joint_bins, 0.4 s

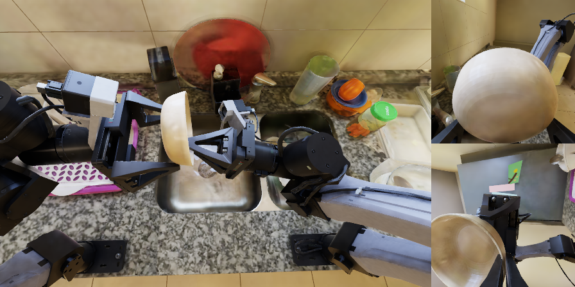R joints 45 79 24 72 -36 105, 183 20 420, 14 96 24, -6 25 -97, 4. L joints -30 54 36 16 57 -4, 179 50 452, 6 -100 -4, -99 -6 10, 91. Camera 51 -11 710, 42 -2 -91, -3 -100 1

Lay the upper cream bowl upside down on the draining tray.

128 129 128 131 128 130 0 129 128 127 128 130 129 199
